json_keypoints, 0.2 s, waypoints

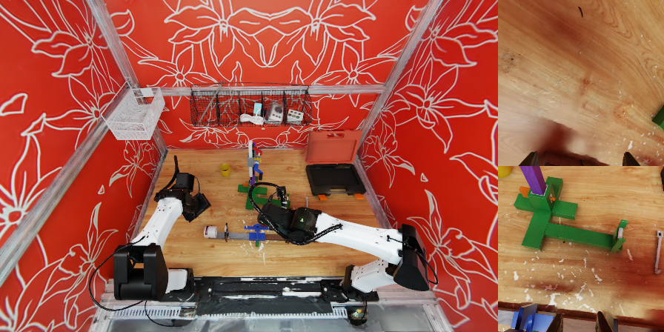R 229 -47 173, 68 4 -73, 7 -100 1, 24. L 282 269 103, 31 -18 -93, 52 -79 33, 63. Camera -138 59 881, 65 1 -76, 0 -100 -1
{"right": {"points": [146.9, -52.7, 260.6, 227.3, -25.7, 173.0, 230.4, -69.2, 173.3]}, "left": {"points": [244.5, 290.7, 215.1, 304.0, 236.3, 116.9, 260.5, 301.9, 89.5]}}

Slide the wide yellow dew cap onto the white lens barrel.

{"right": {"points": [146.9, -52.8, 260.9, 227.3, -25.8, 173.3, 230.4, -69.3, 173.6]}, "left": {"points": [305.5, 258.9, 215.5, 386.5, 230.1, 121.9, 350.4, 304.2, 105.5]}}
